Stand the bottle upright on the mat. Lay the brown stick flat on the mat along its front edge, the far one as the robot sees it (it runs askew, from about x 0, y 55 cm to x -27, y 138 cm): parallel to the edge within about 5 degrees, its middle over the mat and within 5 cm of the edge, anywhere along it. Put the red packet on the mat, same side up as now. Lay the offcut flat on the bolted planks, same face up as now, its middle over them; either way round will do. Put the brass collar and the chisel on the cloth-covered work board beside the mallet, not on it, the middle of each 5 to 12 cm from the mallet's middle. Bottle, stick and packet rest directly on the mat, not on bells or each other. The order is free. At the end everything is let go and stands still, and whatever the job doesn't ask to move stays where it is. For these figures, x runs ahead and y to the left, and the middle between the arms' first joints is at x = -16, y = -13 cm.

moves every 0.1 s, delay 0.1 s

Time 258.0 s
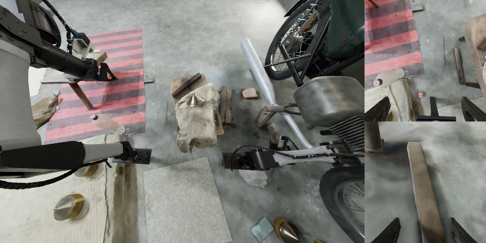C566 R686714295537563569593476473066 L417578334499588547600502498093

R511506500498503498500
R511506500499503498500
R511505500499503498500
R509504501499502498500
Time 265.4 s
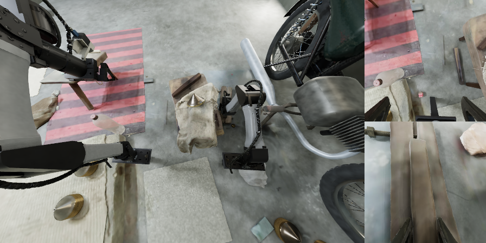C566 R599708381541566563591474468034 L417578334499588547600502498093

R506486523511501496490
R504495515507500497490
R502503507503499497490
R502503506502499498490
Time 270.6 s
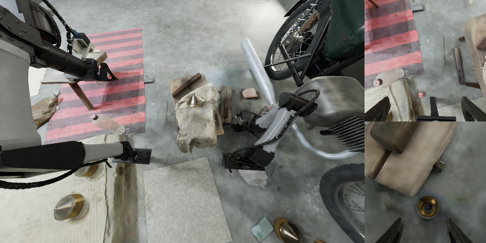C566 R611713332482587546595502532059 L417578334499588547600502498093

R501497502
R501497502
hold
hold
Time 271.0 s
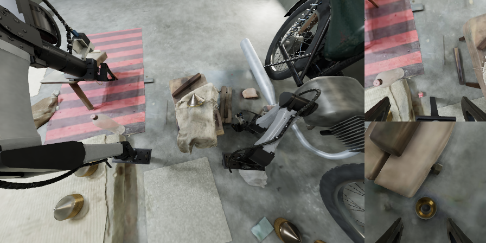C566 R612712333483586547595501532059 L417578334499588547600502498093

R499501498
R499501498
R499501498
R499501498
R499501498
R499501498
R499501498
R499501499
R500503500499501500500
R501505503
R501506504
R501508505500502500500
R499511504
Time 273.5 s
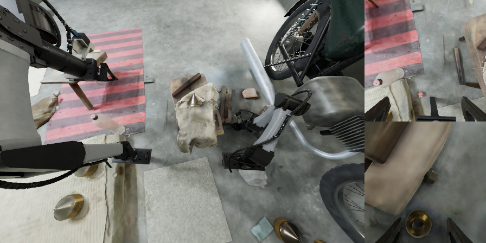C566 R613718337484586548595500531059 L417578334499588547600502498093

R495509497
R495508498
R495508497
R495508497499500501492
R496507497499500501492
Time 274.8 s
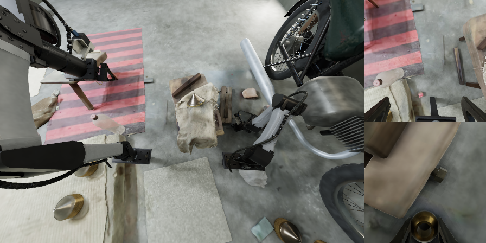C566 R611720337483586547595501532035 L417578334499588547600502498093

R501500499500500500466
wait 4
R501490500501500499490
R502480499502500498490
R501465497504502495490
R504450500507504492490
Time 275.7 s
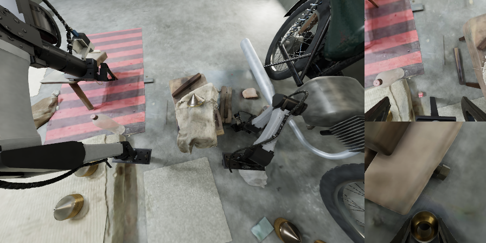C566 R609718333483587546595502532035 L417578334499588547600502498093

R491444492501503495490
R477446481494501499490
R469440489492497502490
R467435497491494503490
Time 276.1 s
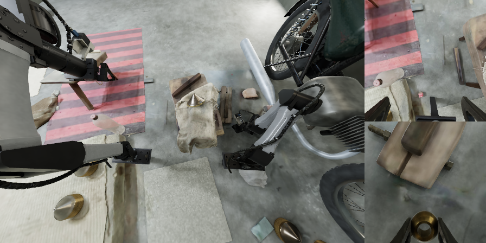C566 R603701327484589543595501532035 L417578334499588547600502498093

R471430510493492503490
R472429513494491503490
R469432512493490504490
R467434512492489504490
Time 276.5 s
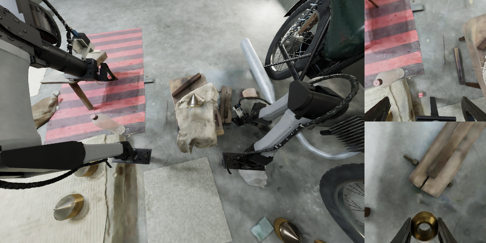C566 R595678336480589541590500543035 L417578334499588547600502498093

R466434515493487504490
R465432518493486505490
R464431519494485505490
R461430520495484505490
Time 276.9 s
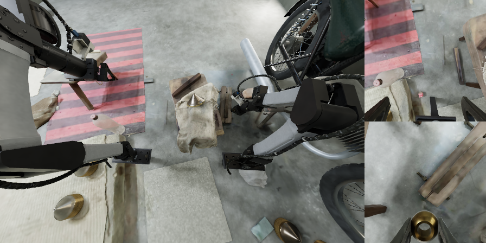C566 R586657347473589536583502555035 L417578334499588547600502498093

R456432521496483504490
R453434523497482504490
R447442527498482503490
R443453528497483503490
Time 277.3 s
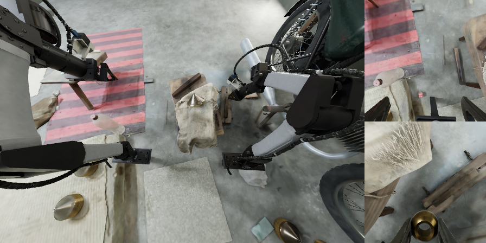C566 R573636360467588533572501569035 L417578334499588547600502498093

R437471525495484502490
R434479523495485502490
R431487521495487502490
R430492521496489501490
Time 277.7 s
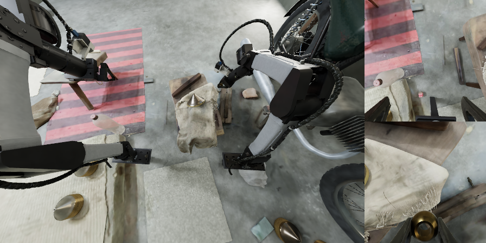C566 R552629372461588525558502581035 L417578334499588547600502498093

R434497518497490501490
R439501515498491500490
R453504511500494500490
R463504511501496500490
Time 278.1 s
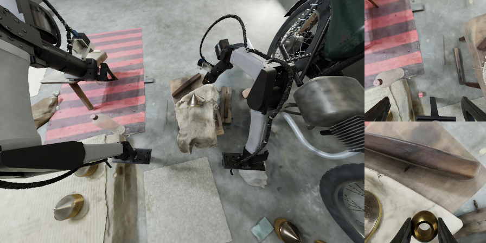C566 R529632379457588519546504589035 L417578334499588547600502498093

R476502508502496501490
R483499509504496503490
R491495505504497502490
R493491505504498503490
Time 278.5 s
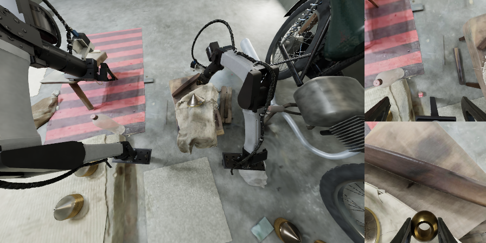C566 R525635381457588518545503589035 L417578334499588547600502498093

R493491503504498502490
R493492502503498502490
R494492502503498502490
R494492501502498502490
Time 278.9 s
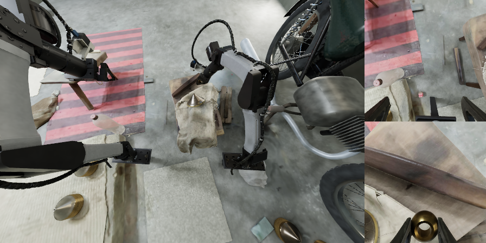C566 R525635381457588519544503590035 L417578334499588547600502498093

R494492501502498502490
R495493501502498502490
R496493501
R498493502
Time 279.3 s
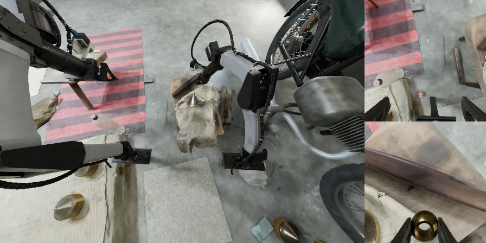C566 R523635381455587519543503590035 L417578334499588547600502498093

R499494502
R500494502
R500496501
R501498500
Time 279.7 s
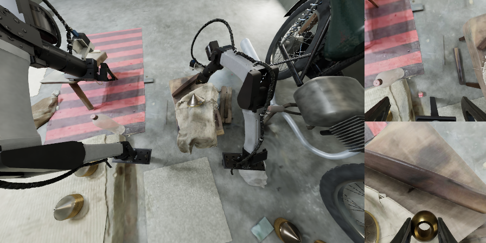C566 R523634381455587519542502591035 L417578334499588547600502498093

R501498500
R501498500
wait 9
R494503507503502501490
R488508514506503502490
R488518511505503502490
R490528505
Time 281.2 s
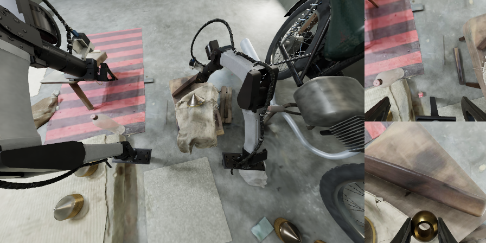C566 R521634384453585524543498590035 L417578334499588547600502498093

R495532499499502499490
R499528500
R500523501499502499490
R500522499498502498490
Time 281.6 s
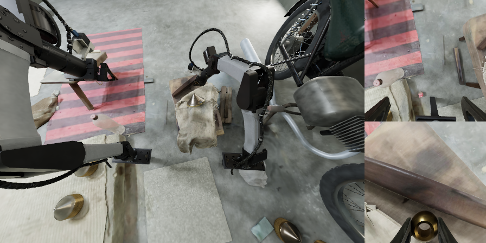C566 R520640383452585524543499590035 L417578334499588547600502498093

R501522496496501498490
R502525491495500497490
R502525491494500497490
R502524491495500497490
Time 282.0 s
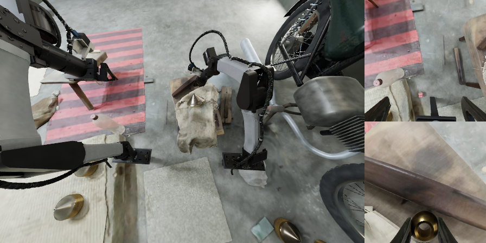C566 R520642383453585523543499590035 L417578334499588547600502498093

R501519494496500497490
R501519494496500497490
R501518495496500497490
R501518495496500498490
R501518495496500498490
R502517495496500498490
R502515496496500498490
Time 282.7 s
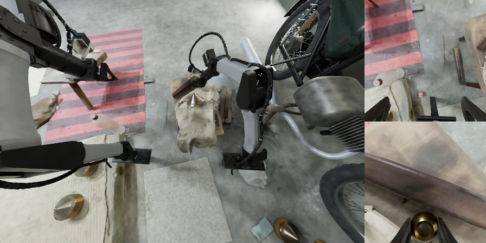C566 R520644382453586522543500590035 L417578334499588547600502498093

R502510497
R501504498
R501502498
R501502498
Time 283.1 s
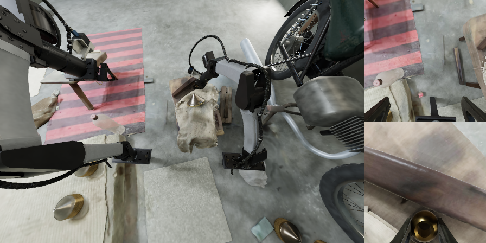C566 R520646382454586520543501590035 L417578334499588547600502498093

R501502498
R501502498
R501502498
R501501498
R501502498
R501501498
R501501498
R500501498
R501501499
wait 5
R500501500500501500518
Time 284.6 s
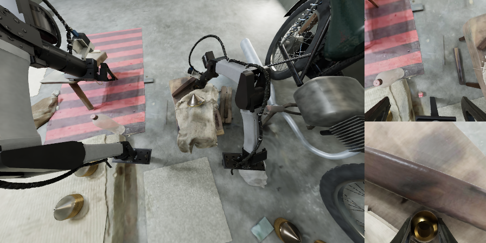C566 R520646382454586520543502590035 L417578334499588547600502498093

R500501500500501500518
R500501500500501500516
hold
hold
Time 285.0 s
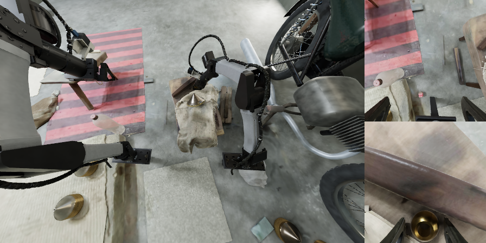C566 R520646382454587520542501591051 L417578334499588547600502498093

hold
R501497499
R502491499
R503480497
R506470496
R515455486498507500495
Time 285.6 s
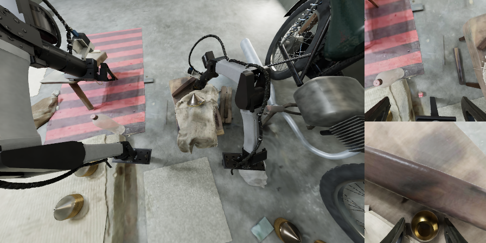C566 R521646381455587519543502590051 L417578334499588547600502498093

R524442478497513500495
R538433465497522501483
R546430460499528501485
R551433458502533503486
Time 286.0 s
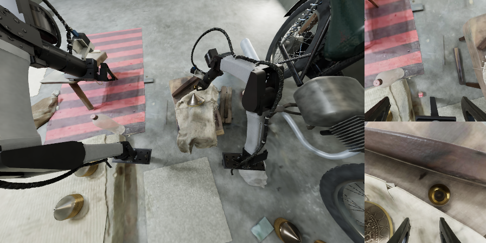C566 R529636367461591515555510583033 L417578334499588547600502498093

R551438458504535504493
R548450453504536506500
R546459451505537507500
R543471452507537509500
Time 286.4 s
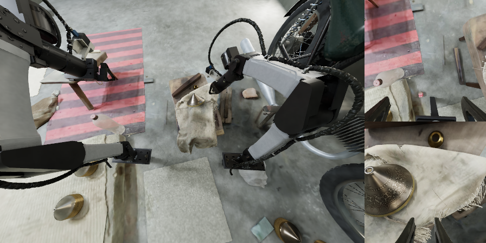C566 R545624347468592523579513559027 L417578334499588547600502498093

R541478454509538510500
R537493459510539511500
R533504464511541512500
R515517474512534512500
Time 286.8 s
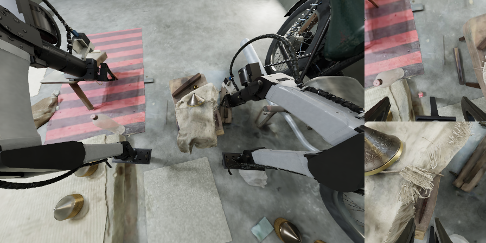C566 R558626325474591532595517527027 L417578334499588547600502498093

R499523484513528512500
R489525499512518509500
R485524508510510507500
R487513515509504506500
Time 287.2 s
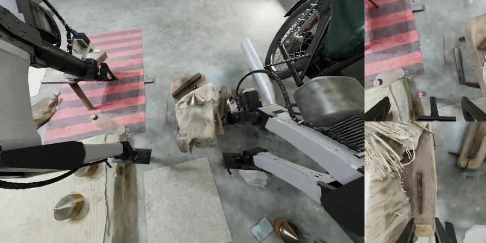C566 R558642313477591534597522507027 L417578334499588547600502498093

R487506515507500506500
R489494517509499506500
R490489517510499506500
R491486516510500505500
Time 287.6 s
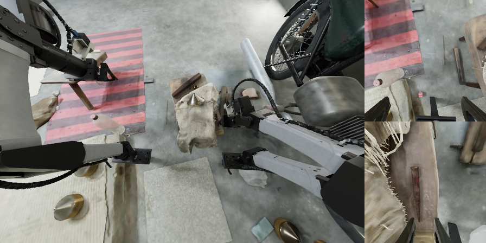C566 R557647312477592533597522506027 L417578334499588547600502498093

R492486516509500505500
R492486515509500505500
R493486515509500505500
R494486514508500504500
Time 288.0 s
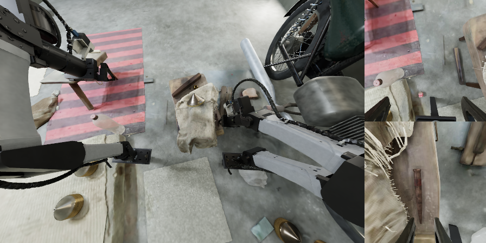C566 R556646314476590535597523507027 L417578334499588547600502498093

R495489510506500503500
R497493507504500502500
R498496504
R499497502
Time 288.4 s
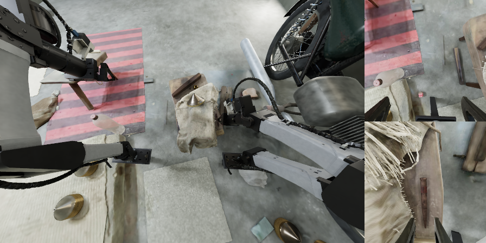C566 R555644316473588539596526508027 L417578334499588547600502498093

R500498501
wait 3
R499499503501500500500
R498499506502499501500
R497499509503499501500
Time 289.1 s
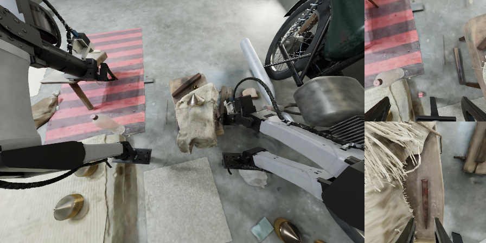C566 R555644317473587540596526509027 L417578334499588547600502498093

R496499510504498501500
R496500510503498501500
R496503508503499500500
R497507507
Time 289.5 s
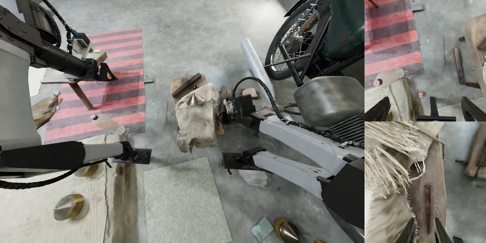C566 R554643319471586543596527510027 L417578334499588547600502498093

R498506505
R499509503
R499511501
R500512500
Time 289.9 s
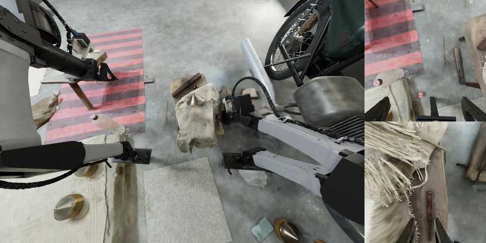C566 R553643321470584545595528511027 L417578334499588547600502498093

R501514498498499498500
R501516497497500498500
R501515496497500498500
R502515494497500498500
